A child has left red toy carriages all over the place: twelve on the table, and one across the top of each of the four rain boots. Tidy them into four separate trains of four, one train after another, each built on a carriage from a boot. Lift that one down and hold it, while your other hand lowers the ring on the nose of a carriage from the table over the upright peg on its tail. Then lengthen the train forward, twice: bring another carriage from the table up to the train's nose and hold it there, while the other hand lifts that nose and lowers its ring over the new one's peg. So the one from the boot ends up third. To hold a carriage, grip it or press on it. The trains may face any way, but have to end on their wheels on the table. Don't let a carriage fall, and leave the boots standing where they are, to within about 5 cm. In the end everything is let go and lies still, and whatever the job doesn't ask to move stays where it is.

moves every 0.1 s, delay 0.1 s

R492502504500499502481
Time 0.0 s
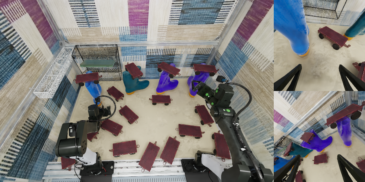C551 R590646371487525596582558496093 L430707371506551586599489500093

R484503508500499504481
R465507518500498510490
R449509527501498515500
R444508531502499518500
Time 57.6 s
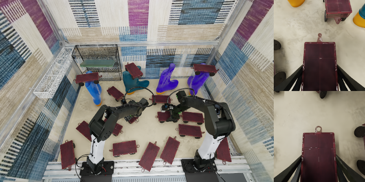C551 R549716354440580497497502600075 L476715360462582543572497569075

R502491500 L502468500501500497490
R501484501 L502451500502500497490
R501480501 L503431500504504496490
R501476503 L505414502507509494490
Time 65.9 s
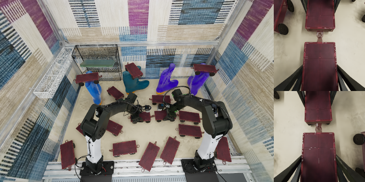C551 R543715356441580495497505600074 L506715354557582500505496400075

R501505497 L504500498501503499490
R502505497 L504501498501503499490
R502504497 L504500498501503499490
R502504497 L504500498501503499490
R502504497 L504500498501503499490
R502504497 L504500498501503499490
R502504497 L504501498501503499490
R502503497 L504500498501503499490
R502503497 L504500498501503499490
R501502497 L504500498501503499490
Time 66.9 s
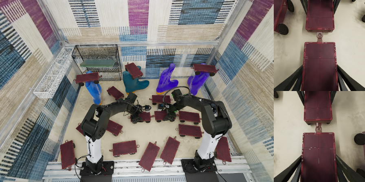C551 R543716356441580494497505600074 L506715354557582500505496400075

R501502497 L504500498501503499490
R501501498 L504500498501503499490
R501501498 L504500498501503499490
R501501498 L504500498501503499490
R501501498 L504501498501503499490
R501501498 L504500498501503499490
R501501498 L504500498501503499490
R501501499 L504500498501503499490
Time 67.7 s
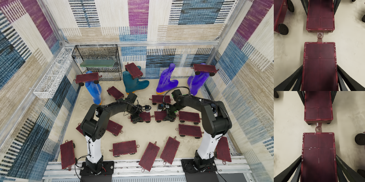C551 R543716355440580494497505600074 L506715354557582500505496400075

L504500498501503499490
L504500498501503499490
R501501499499500499519 L504500498501503499519
R501501500499500499519 L504500498501503499519
R501500500499500500514 L504499498501503499514
L506491501503503498500
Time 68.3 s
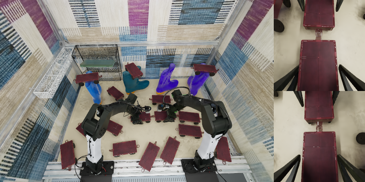C551 R544717355442581494497506600092 L505717353556583498505494400092

R498498502 L506488502504502497500
R497498502 L506488502503502497500
R498497502 L505485504504501497500
R498495503 L505482504504501497500
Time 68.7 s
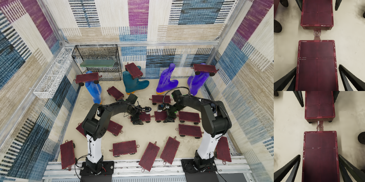C551 R544717355442581493497507600092 L506718352556583497503494400092

R498488503 L504471505505500496500
R497481503 L504461505505500496500
R498468503 L502441504507498495500
R498457503 L501426503508497494500
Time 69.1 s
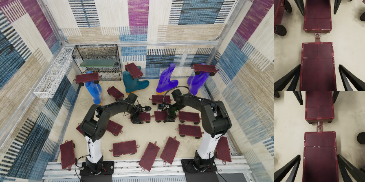C551 R544716355442581492497508600092 L506713353557582500503498400093

R498456501 L490433498506485495500
R498459499503499502500 L480446494503474495500
R499471496 L467478490497459497500
R499481496 L460504491492449498500
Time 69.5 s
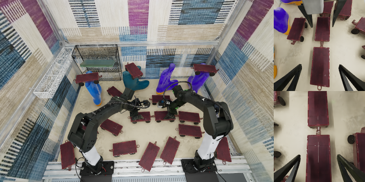C551 R543707356442581492497508600092 L503693352561578514515506401093

R499486498 L458515497491442498500
R498486500503499502500 L458514503493438497500
R498486502504499502500 L457508507497436497500
R498487502504500502500 L454505507499434497500
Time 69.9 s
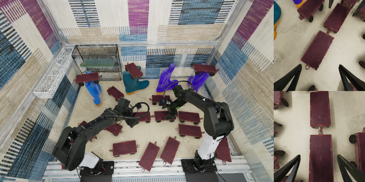C551 R544705355442581491497510600092 L490699345547582533560498420093

R498490502503500502500 L451504506500433498500
R498495501 L448505504500432498500
L445503501501432499500
L441502496501432500500
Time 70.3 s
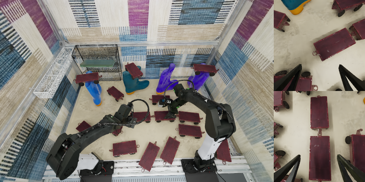C551 R543702355441580493497506600092 L479701343522583551594496466093

L439500492501432500500
L439498490502432501500
L440495490503433502500
L441495488503434503500
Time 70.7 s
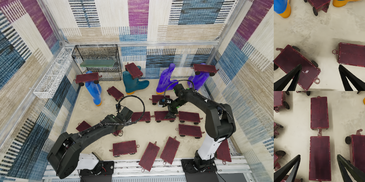C551 R543702355441580493497506600092 L465703340489585551597496526093

L442496486503436504500
L442495484503438505500
L451494486503450506500
L460493487502463506500
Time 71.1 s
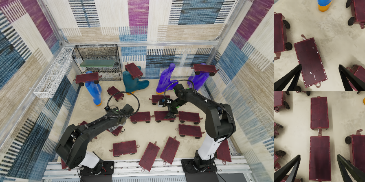C551 R543702355441580493497506600092 L454703337464586537567496574093

L472493490502477506500
L480493493502486506500
L485494496501492507500
L486494498501494507500
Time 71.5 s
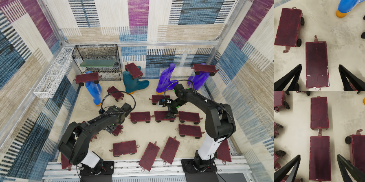C551 R543702355441580493497506600092 L449703335457585529549495587093

L487494499501495507500
L487494499500496507500
L489495499500497506500
L492496499500498504500
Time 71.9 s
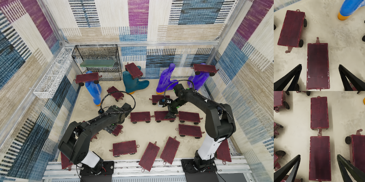C551 R543702355441580493497506600092 L448702335453584528546496589093

L495498499
L498499500
hold
hold
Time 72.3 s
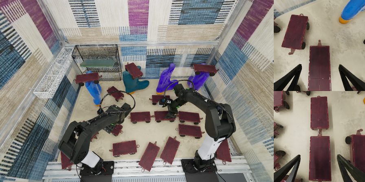C551 R543702355441580493497506600092 L446701334450582528545497589093

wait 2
L501505500
L501509500
L501518500
L501526500
L500530499
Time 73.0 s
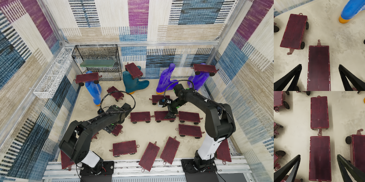C551 R543702355441580493497507600092 L446703335450582527545498589093

L501529500
L502525501
L502524501
L502520501
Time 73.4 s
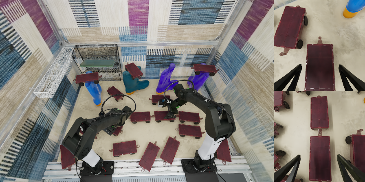C551 R543702355441580493497507600092 L446710334449582527545499589093

L502516500
L501511500
L500508499
L500507498
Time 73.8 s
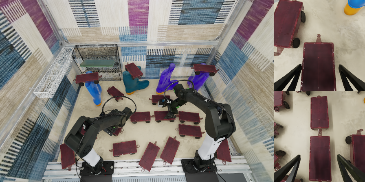C551 R543702355441580493497507600092 L446714335450582528545497589093

L499506497
L499506496
L499505497
L500503499499501500475
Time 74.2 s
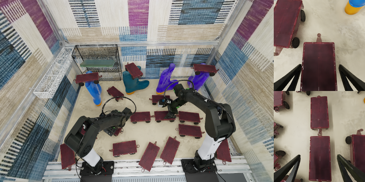C551 R543702355441580493497507600092 L446715335450582528545497589093

L501502500500501500475
L501501499500500500486
L501501499500500500493
L501501499500500500493
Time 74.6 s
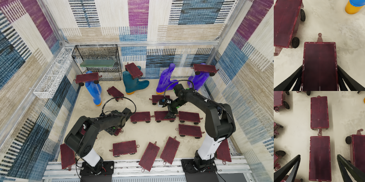C551 R543702355441580493497507600092 L446715335450582528545497589075

L501501499500500500493
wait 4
R491500500 L500496500
R483500500 L500490501501500499490
R459500499501499500500 L500476501
R439499500 L500462500
R424498502504500501500 L501444502503503498490
R421497506506502501500 L502433503504506496490
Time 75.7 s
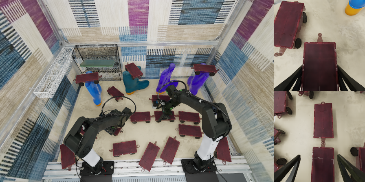C551 R530703352441580488492509599092 L446711334450582528545498589075

R424497510506505501500 L501443503504520497490
R427496512506506501500 L500458503502532500490
R444496513506506501500 L502476505499545503490
R461496513505506501500 L505488511499553505490
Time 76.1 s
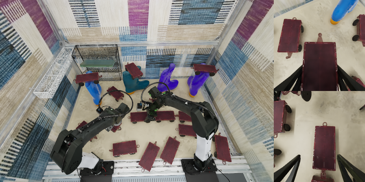C551 R505704350441580488489507599092 L446697335459582540560491580075

R481495513504506501500 L510494518499559504490
R492495514504505501500 L515495524501562503490
R496495513505504501500 L520493528502565502490
R496495511505503501500 L524492529503568501490
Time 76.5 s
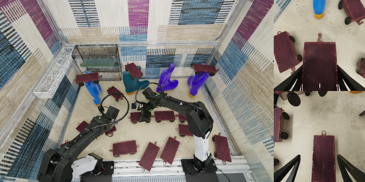C551 R498704350441580490491507599092 L443699336479585548591498542075

R496495511505503501500 L526487528506569500490
R497495511505502501500 L528483527509571498490
R497496509504502501500 L528480525510571496490
R498496507503501501500 L528479524511572496490
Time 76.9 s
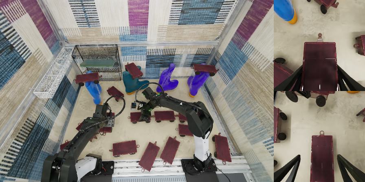C551 R498704352441580492493505600092 L444703341508588546599498487075

R498497504 L528474526512572495490
R499498502 L528470525514572493490
L526471520514570492490
L523474514512569492490
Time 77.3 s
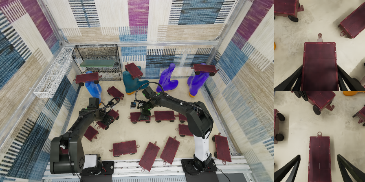C551 R497703353440580495494502600092 L447703348536588530573493433075

L521480509511565491490
L519484506509560491490
L517500500508545491490
L516512497507532491490
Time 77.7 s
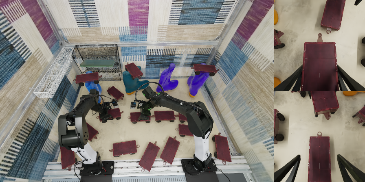C551 R497703353440580495494502600092 L451703354550586506523493403075

L516520495506520491490
L516524499506512491490
L515518504506507492490
L514510509507504492490
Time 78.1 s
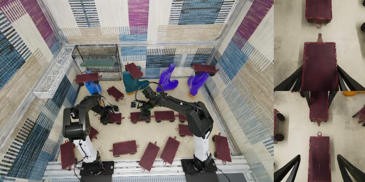C551 R497703353440580495494502600092 L452713351553585495504492400075

L511503510507503495490
L508502507505502496490
L505501506504502498490
L503501506503501499490
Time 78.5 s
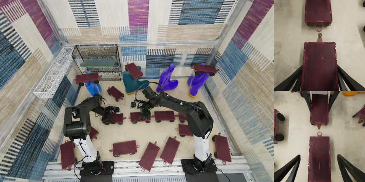C551 R497703353440580495494502600092 L455715351557582497502495400075

L503501505503501499490
L503501505503501499490
L503501505502501499490
L503501505502501499490
L503500505
L503500504
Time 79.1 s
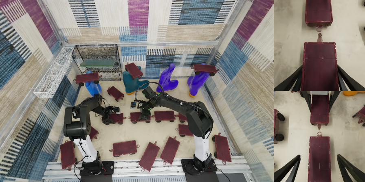C551 R497703353440580495494502600092 L455715352557582498502496400075

L502500504
L502500504
L502500503
L502500503
R500504500 L502500503
R500508500 L502500503
R501518501 L502500503
R501528501 L502500503
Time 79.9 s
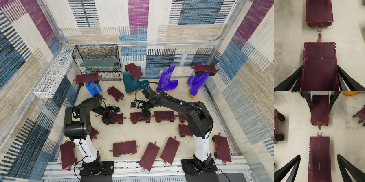C551 R497703353440580495494502600092 L455715352557582498502496400075

R502535500 L502500503
R502536499 L502500503
R501529501 L502500503
R500523502 L502500503
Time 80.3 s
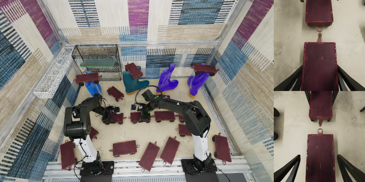C551 R498712353441581493494504600092 L455715352557582498502496400075

R500515502 L502500503
R501512501 L502500503
R501509501 L502500503
R502508500 L502500503
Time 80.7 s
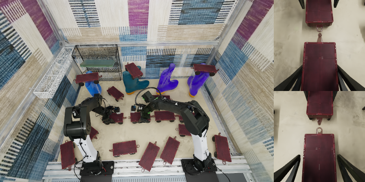C551 R497715353440580495494502600092 L455715352557582498502496400075

R503509499 L502500503
R503508498 L502500503
R503508498500501499475 L502500503
R502505499500501500475 L502500503
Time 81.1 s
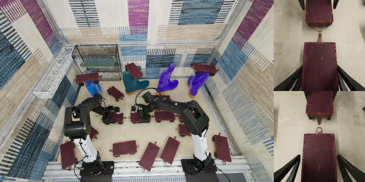C551 R497716353440580495494502600086 L455715352557582498502496400075

R501502501500501500486 L502500503
R501501501500500500493 L502500503
R502501501500500499493 L502500503
R502501501500500499493 L502500503
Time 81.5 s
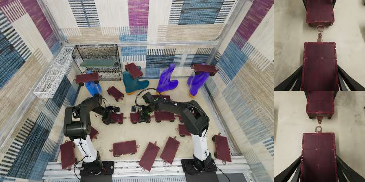C551 R497717353440580495494502600074 L455715352557582498502496400075

R501501501 L502500503
R501501500 L502500503
L502500503
L502500503
L502500503
L502500503
L502500503
L502500503
R501499500 L502500503
R501496500500500500490 L502500503
R501490500500500501490 L502500503
R501484500500501502490 L502500503
R501480500 L502500503
R500476500500501504490 L502500503
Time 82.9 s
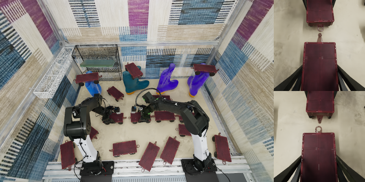C551 R498717353440580494494503600074 L455715352557582498502496400075

R499476500500501504490 L502500503
R499476499500500504490 L502500503
R498476499501500504490 L502500503
R498477499501500504490 L502500503
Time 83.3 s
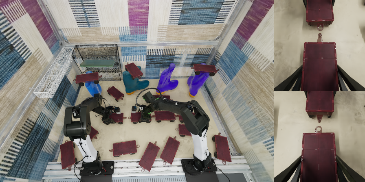C551 R498717353440580494494503600074 L455715352557582498502496400075

R497477499501500504490 L502500503
R496477499501500504490 L502500503
R492477500502500504490 L502500503
R487479501502500505490 L502500503
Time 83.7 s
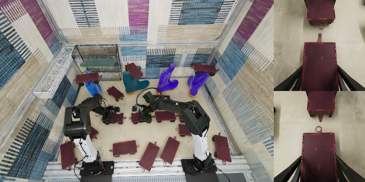C551 R499716352441580493494505600074 L455715352557582498502496400075

R482485502502499504490 L502500503
R479491501501499503490 L502500503
R480496499501499503490 L502500503
R482503497 L502500503
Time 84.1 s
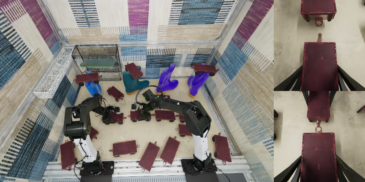C551 R497711354439579495495502600074 L455715352557582498502496400075

R487508497 L502500503
R489509499 L501500503
R490509501 L502500503
R490509501 L502500503
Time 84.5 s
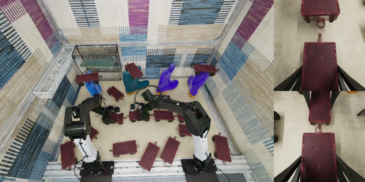C551 R495710353439579495494502600074 L455715352557582498502496400075

R490509500 L502500503
R490509501 L502500503
R491508500 L502500503
R494505501 L501500503
R496500501 L502500503
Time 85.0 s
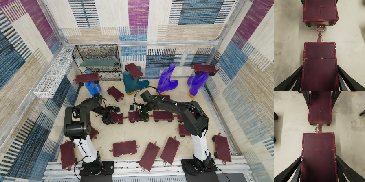C551 R494712353438579494494503600074 L455715352557582498502496400075

R498498502 L502500503
L502500503
L501500503
L501500503
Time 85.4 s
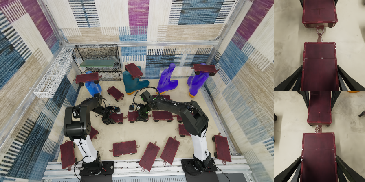C551 R493712353438578495494502600074 L455715352557582498502496400075

L502500503
L502500503
L501500503
L502500503
L502500503
R501501499 L502500503
R500502499 L501500503
R500503499 L502500503
R499505499 L501500503
R499506499 L501500503
R499506499 L502500503
R500506499499500500490 L501500503
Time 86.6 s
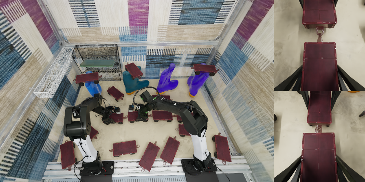C551 R493713353438578495494502600074 L455715352557582498502496400075

R500506499 L501500503
R500508499498500499490 L502500503
R500508498 L502500503
R501508498 L501500503
